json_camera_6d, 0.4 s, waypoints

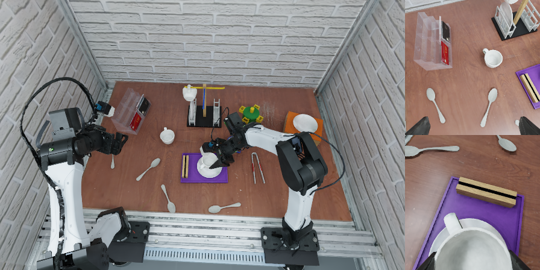R 31 102 952, -70 51 51, -27 -84 47, 65. L -294 -2 767, 24 -19 95, 94 29 -18, 84. Camera 932, -1 -54 -84
{"right": {"position": [0.031, 0.102, 0.952], "rotation": [-0.665, -0.191, -0.722, -0.271, -0.839, 0.472], "gripper": 0.065}, "left": {"position": [-0.294, -0.002, 0.767], "rotation": [0.237, -0.939, -0.250, 0.941, 0.286, -0.182], "gripper": 0.084}}

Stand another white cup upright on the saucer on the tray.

{"right": {"position": [0.032, 0.117, 0.973], "rotation": [-0.670, -0.196, -0.716, -0.280, -0.827, 0.488], "gripper": 0.061}, "left": {"position": [-0.294, -0.002, 0.767], "rotation": [0.237, -0.939, -0.249, 0.940, 0.286, -0.183], "gripper": 0.084}}
